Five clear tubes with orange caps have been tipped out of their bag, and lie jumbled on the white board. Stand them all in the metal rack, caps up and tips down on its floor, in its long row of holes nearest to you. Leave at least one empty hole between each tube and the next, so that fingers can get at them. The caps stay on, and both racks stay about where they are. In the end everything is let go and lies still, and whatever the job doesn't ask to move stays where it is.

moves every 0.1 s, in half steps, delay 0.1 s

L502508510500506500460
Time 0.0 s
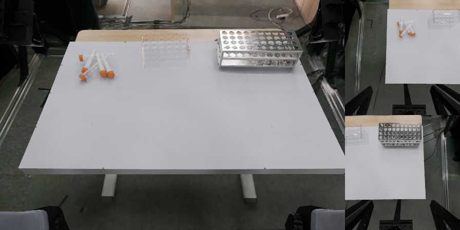C554 R573564338500588548600500499095 L434567335497588547600501503094

L504516520500512500460
L503528537499520502461
L502536552498528504480
L501542569499538506490
L499546579502544510500
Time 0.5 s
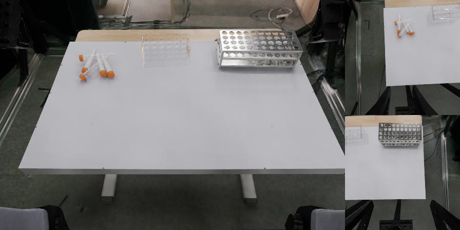C554 R573564338500588548600500499095 L434572339500590544600503495036

L500532562503536508500
L498528565507538508500
L499524572509542509500
L499518568509538509500
L497526573509540509500
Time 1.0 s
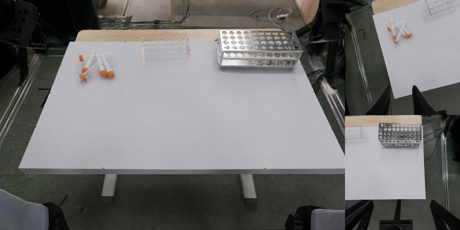C554 R573564338500588548600500499095 L433580352506591542596507473036

L497522578511542510500
L498514570512540508500
L498522576512542508500
L500526577512544508500
L500522571512540508500
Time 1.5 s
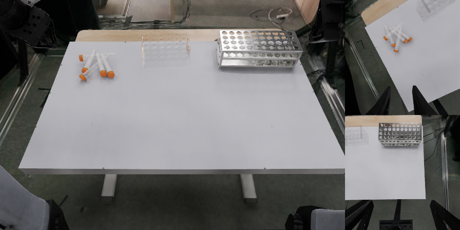C554 R573564338500588548600500499095 L432588365510591540587512452036

L499526572510542507500
L500528575511544505500
L500522571511540505500
L500530571511542505500
L501534569511544505500
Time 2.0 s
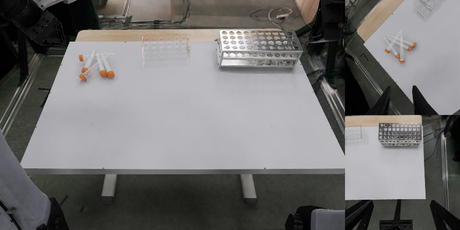C554 R573564338500588548600500499095 L430598379516591539571517432036

L503528565512540503500
L503536565510542502500
L503540565507546503500
L504532557508540502500
L505544551506542501500
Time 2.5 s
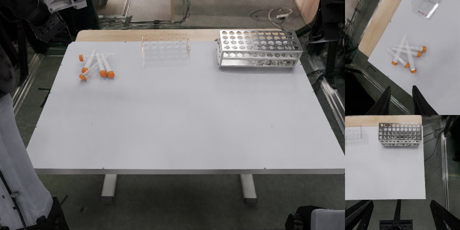C554 R573564338500588548600500499095 L429605393520590540554524419036

L507548543504542500500
L506542540504538500500
L506544529503534499500
L508542517501530498500
L507536514502526496500
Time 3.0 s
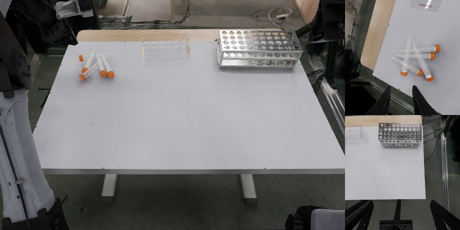C554 R573564338500588548600500499095 L429613403525589538535528411036

L507526510500520496500
L506524507501516494500
L505522504501512494500
L505522504501508494500
L504524506501508494500
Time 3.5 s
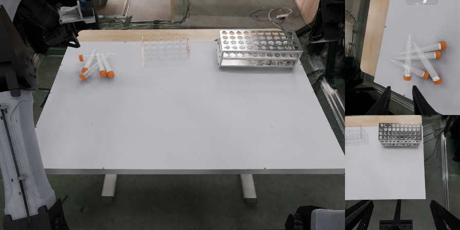C554 R573564338500588548600500499095 L429617406528589537525531408036

L505526509501506494500
L505530503496504494500
L506528496494502495500
L504520495495502496500
L506516496495502496500
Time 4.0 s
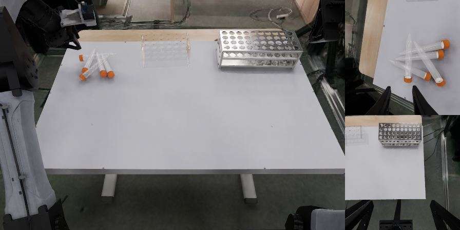C554 R573564338500588548600500499095 L429620407528589537524531408036

L506516496495502496500
L506516496495502496500
L504516495495502496500
L504516495495502496500
L504514495495502496500
L506510496
L506508496
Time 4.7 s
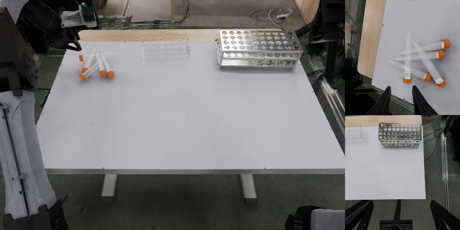C554 R573564338500588548600500499095 L429621406528589536524530408036

L506506496
L506506496
L504506495
L504506495
L505502498
L505502498
L505502498
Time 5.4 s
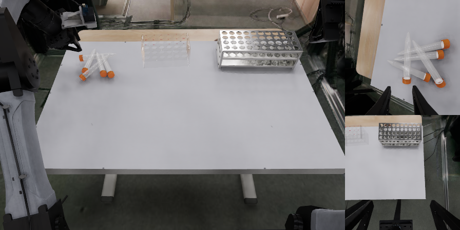C554 R573564338500588548600500499095 L429622406528589536524529408036

L506502496
L504502495
L506502496
L511500490494498499487
L517498483490492502487
L519488478489484506493
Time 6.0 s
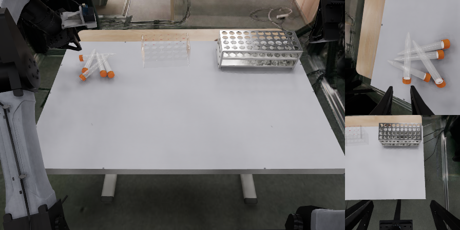C554 R573564338500588548600500499095 L429622406528589535524529407027

L523476475488478508500
L526468472487470509500
L525458474488464512500
L521462468484458515500
L520474465482454516500
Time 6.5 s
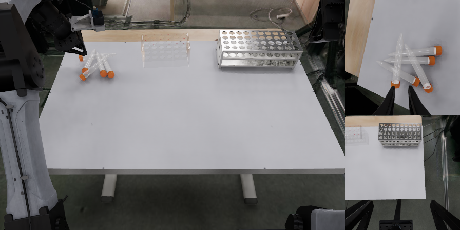C554 R573564338500588548600500499095 L433624402520594528535520409023

L520486461481450518500
L518492457483448518500
L515492463486448520500
L510488474492448523500
L503504484494452523500
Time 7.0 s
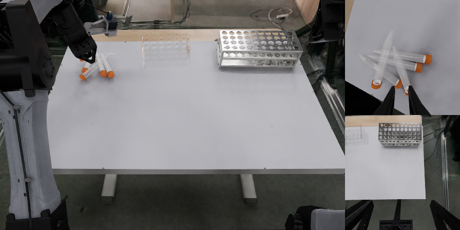C554 R573564338500588548600500499095 L438627396504598518556513418023

L496520485492456523500
L491520487494466517500
L489522490493472515500
L490528493493474515500
L489538495493480510500
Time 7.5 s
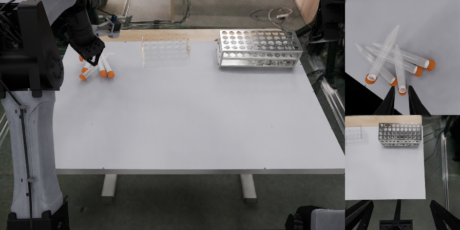C554 R573564338500588548600500499095 L439629394491599515570517430023

L491538496494486508500
L490528498497492505500
L489526499500494504500
L487528499498494504500
L488526497498494504500
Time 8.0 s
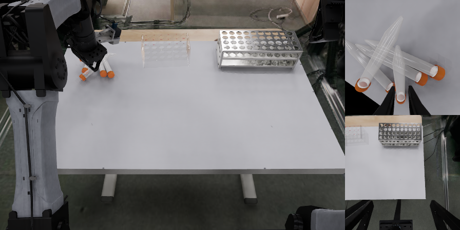C554 R573564338500588548600500499095 L438635394488599511573517433023

L489524499498496504500
L487526499498496504500
L493522497
L498518495498496499500
L498514495
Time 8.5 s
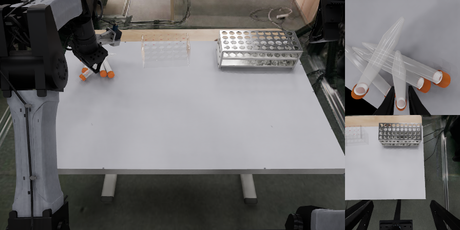C554 R573564338500588548600500499095 L438637395488598513573517434023

L496512494
L496510494
L496510494
L496510494
L496510494
L496510494
L496510494
L496510494
L496510494
L496510494
L496508494
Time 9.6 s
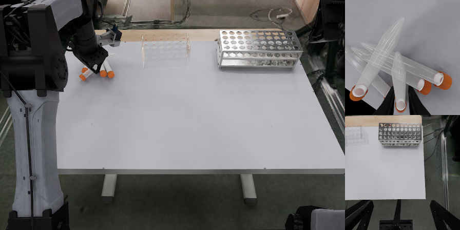C554 R573564338500588548600500499095 L438637394488598512573517434023

L497506497
L496504498
L496502498
L496502498
L496502498
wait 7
L497498503
L491496505
L494498504500500500476
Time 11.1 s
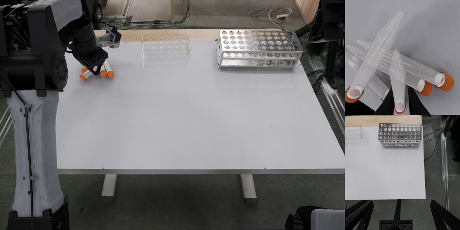C554 R573564338500588548600500499095 L438638394488599511574517435023

L499496506500502500476
L504494506502502501486
L504494506502502501486
R493494497508500497461 L504494506502502501486
R484488492515502492461 L504492506
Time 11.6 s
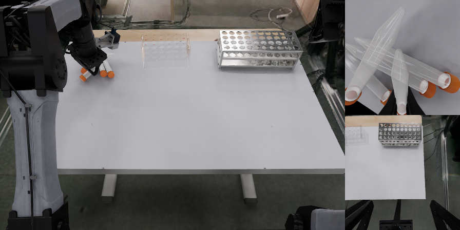C554 R573564338500588548600500499085 L437639394488599511574516435014

R476490495519502491480 L506462505504502500490
R472490503521502492500 L506432505506502501490
R484492510518504495500 L508426506509502500490
R480502519520506496500 L509402504511498494490
R470506526524506496500 L511386496512494488490
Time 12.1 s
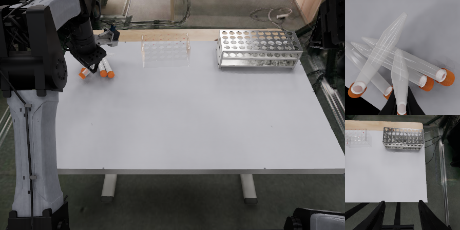C554 R568565336502583555600496501056 L437637394488599511574516435014

R476500520521506497500 L509388500513494491490
R474492523528508497500 L512382499516486481490
R468492531534510498500 L517386492515478472490
R452504533538508500500 L527386488512472464490
R446502537541508501500 L535384486510468459490
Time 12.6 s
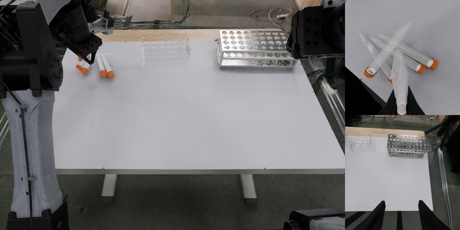C554 R559570338503577563600494503056 L437627393495599512581511442014

R449494543544512505500 L550382488509466456490
R450488545548514507500 L560388484508466453490
R450486545548514511500 L577396481504466453490
R451484544549514514500 L589402479502468453490
R451482544549514518500 L593412481498468453490
